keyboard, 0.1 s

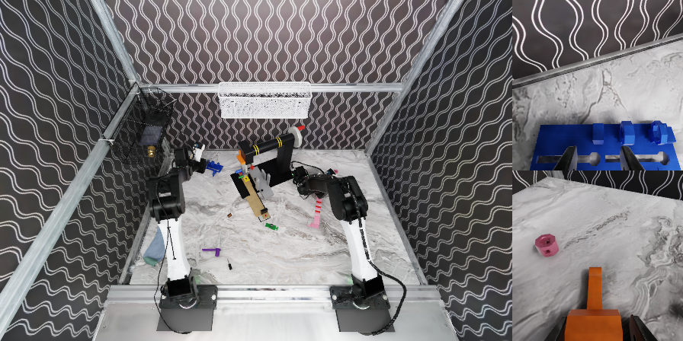R 363 888 615, 83 42 37, 41 0 -91, 47. L -276 839 741, 29 55 78, 94 0 -35, 35. Camera 900, 0 78 63, 100 0 0

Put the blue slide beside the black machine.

R> x1 L> d2 f5 w4
